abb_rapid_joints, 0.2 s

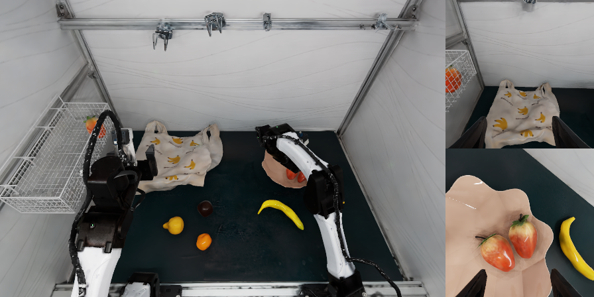R joints 22 137 128 -89 41 76, 448 -237 128, 16 -64 -75, -81 -52 27, 68. L joints -4 48 66 -28 -5 0, 293 297 408, 98 2 -18, 2 -100 0, 71. Camera -128 74 902, 65 -1 -76, -1 -100 1
T_ROB_R: MoveAbsJ [21.6,136.7,128.4,-88.8,40.9,75.9], vmax, fine, tool0;
T_ROB_R: g_MoveTo 68.1;
T_ROB_L: MoveAbsJ [-4.1,47.9,65.9,-28.5,-4.9,-0.1], vmax, fine, tool0;
T_ROB_L: g_MoveTo 71.3;

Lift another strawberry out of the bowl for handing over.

T_ROB_R: MoveAbsJ [17.6,135.8,120.8,-78.5,39.6,69.8], vmax, fine, tool0;
T_ROB_R: g_MoveTo 68.2;
